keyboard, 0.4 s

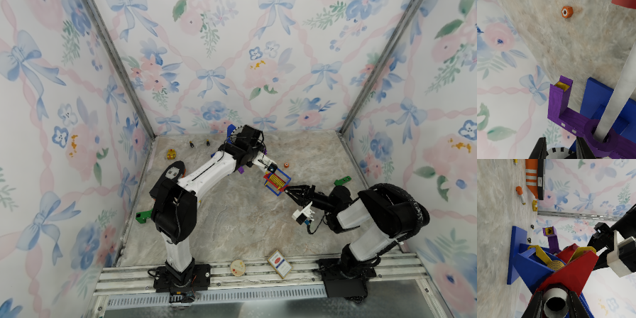R 212 712 402, -92 1 39, -4 -100 -6, 21. L 85 637 546, 39 66 64, -50 73 -45, 24. Camera 859, 1 78 62, 100 -1 0

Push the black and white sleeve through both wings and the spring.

R> a3 f2 s2 x21 L> x1
